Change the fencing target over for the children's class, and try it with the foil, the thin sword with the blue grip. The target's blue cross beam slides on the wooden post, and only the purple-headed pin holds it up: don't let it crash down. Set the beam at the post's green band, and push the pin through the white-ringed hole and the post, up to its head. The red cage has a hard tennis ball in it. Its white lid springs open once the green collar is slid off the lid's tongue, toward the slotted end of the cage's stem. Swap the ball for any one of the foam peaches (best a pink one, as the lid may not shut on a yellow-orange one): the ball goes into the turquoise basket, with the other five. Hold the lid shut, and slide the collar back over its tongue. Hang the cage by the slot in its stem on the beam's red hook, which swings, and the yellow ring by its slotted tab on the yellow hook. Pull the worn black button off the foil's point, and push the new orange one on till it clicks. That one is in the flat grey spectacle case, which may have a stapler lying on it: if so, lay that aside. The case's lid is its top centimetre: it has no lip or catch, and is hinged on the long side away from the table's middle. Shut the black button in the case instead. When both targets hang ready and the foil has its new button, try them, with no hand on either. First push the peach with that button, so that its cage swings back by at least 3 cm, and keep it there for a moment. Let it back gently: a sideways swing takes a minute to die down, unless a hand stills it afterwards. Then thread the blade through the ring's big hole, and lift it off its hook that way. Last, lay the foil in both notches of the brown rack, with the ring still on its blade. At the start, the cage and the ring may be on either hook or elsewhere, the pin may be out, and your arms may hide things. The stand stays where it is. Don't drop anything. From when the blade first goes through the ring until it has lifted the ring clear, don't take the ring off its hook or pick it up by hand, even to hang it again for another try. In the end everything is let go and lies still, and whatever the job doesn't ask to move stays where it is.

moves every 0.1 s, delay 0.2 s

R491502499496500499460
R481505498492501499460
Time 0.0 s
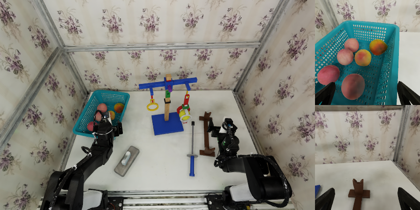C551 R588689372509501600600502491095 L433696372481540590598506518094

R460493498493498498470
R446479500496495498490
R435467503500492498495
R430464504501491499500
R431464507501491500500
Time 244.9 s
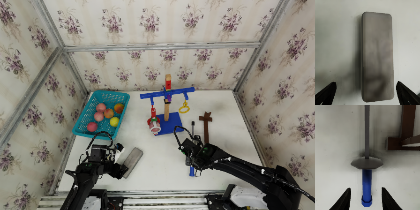C551 R549713323503595531599501487045 L452718318537586535585484449092

L498505504502501499500
L496512507503503499500
L492511505501503499500
L490508501498503499500
L490498501498504498500
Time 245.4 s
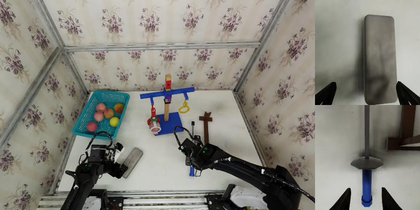C551 R549713323503595531599501487045 L451719320536585538585486449092

L491490502499504498500
L492484505500504498500
L492481507501505498500
L492484507501504498500
L491486506500504498500
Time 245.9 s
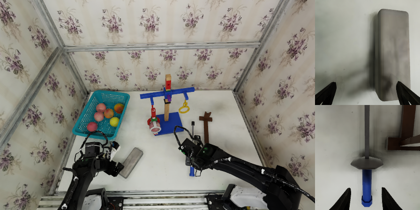C551 R549713323503595531599501487045 L445719322535587535585485450092

L490488506500504498500
L489489507500504497500
L488491508500502497500
L487492508500501497500
L493493505500502497500
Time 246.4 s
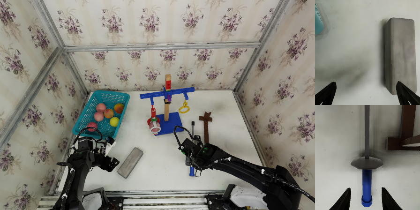C551 R549713323503595531599501487045 L439715326535587536586487450092

L499494502500502497500
L504495499500503497500
L505496498500502497500
L505496498500502497500
L505496498500502497500
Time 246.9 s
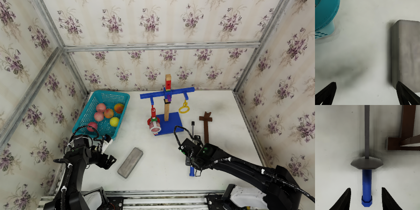C551 R549713323503595531599501487045 L435714328534587536586487451092

L504496499500502497500
L502497500
hold
hold
hold
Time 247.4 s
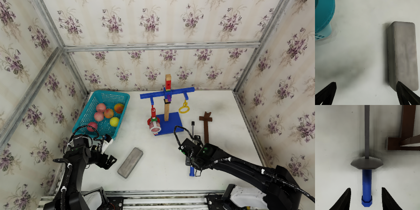C551 R549713323503595531599501487045 L437713328537586536585485449092

hold
hold
L503494494497499499500
L507487488495499498500
L509477487496499499500
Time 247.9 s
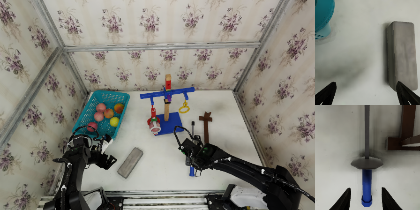C551 R549713323503595531599501487045 L437713328538586535584484449092

L510472488497499499500
L509471494500499500500
L508474498502500501500
L506485498
L504493497
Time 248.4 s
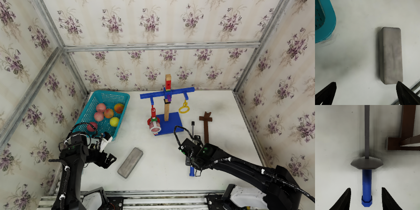C551 R549713323503595531599501487045 L439703326538586535584483449092

L502499497
L501500498
hold
hold
hold
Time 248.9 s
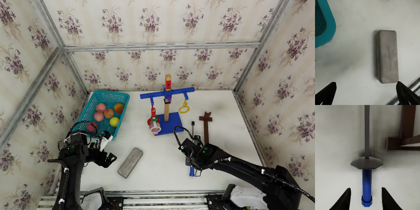C551 R549713323503595531599501487045 L440700326538585536584484448092

hold
hold
L498501499
hold
hold
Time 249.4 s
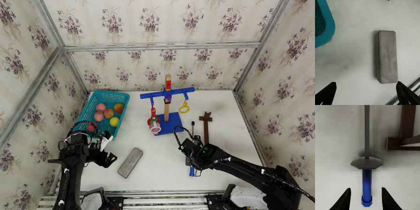C551 R549713323503595531599501487045 L440700326538585536584484449092

hold
hold
L502508497502494505488
L503516495504489510489
L515526485506487511493
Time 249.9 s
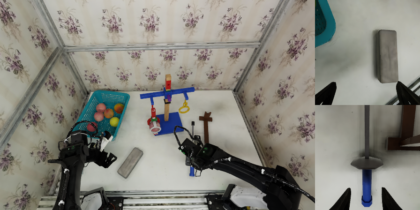C551 R549713323503595531599501487045 L440700326537586536585485449089

L521531480506487511500
L527530478504494507500
L529525479502501503500
L515516491
L504510500501495500500
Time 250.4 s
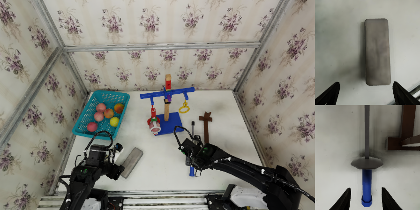C551 R549713323503595531599501487045 L452709315528586542584499446081

L496504507502492500500
L497502507502495500500
L498503505502496500500
L499503505
L499503504
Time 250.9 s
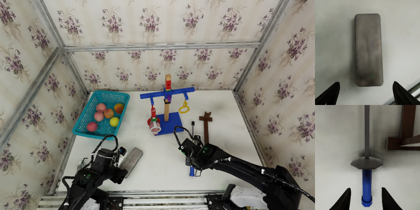C551 R549713323503595531599501487045 L454711313527587542585499447081

L500501503
hold
hold
hold
hold
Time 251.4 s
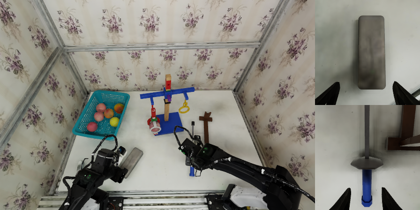C551 R549713323503595531599501487045 L454712314526586544586500449081

hold
L506506508502499499500
L513510517506497497500
L515518515504498498500
L513520512503499498500
L506519506501499499500
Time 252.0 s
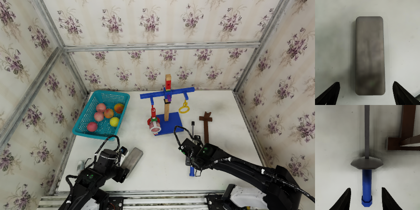C551 R549713323503595531599501487045 L456715315527585545586500448081

L501519500499499500500
L500511499
L501504501
L501499503
L500499502
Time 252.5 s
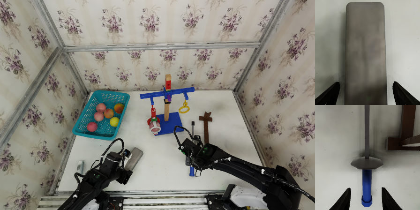C551 R549713323503595531599501487045 L458724315527586543586499448081

hold
hold
hold
L500499501500500500476
L500499501500500500477
L500499501500500500487
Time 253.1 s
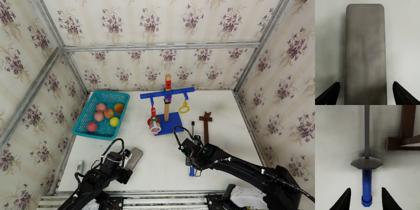C551 R549713323503595531599501487045 L458723316527586543586499448076

hold
hold
hold
L501499500500500500506
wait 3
L508496495495505491500
L516493489490511482500
L516489489487511475500
L515486490487512472500
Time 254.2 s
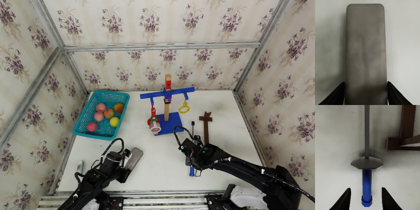C551 R549713323503595531599501487045 L458723316529586542586497449062

L513485491488511472500
L511484492489510472500
L510483493490509473500
L509482494490507473500
L508482495490507472500
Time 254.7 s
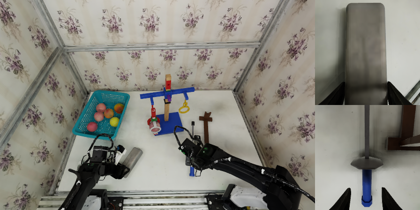C551 R549713323503595531599501487045 L457722316551581527581465453062

L507482495490505472500
L506483495490504472500
L505483496490503473500
L503486498491502477500
L501489500492500481500
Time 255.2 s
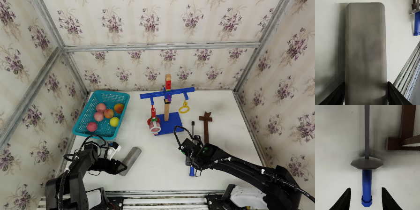C551 R549713323503595531599501487045 L455720317572568513567437462062

L503490498496500486500
L505489496497499490500
L506489495498499493500
L507488495498499493500
L506488495498499493500
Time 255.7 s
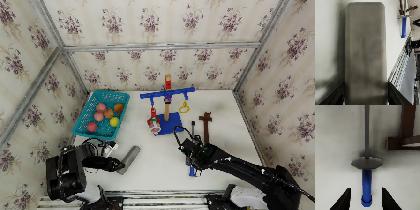C551 R549713323503595531599501487045 L453721319580559508558426466062

L506488495498499493500
L506489496498499493500
L505491498499499494500
L504493500500499496500
L502496500
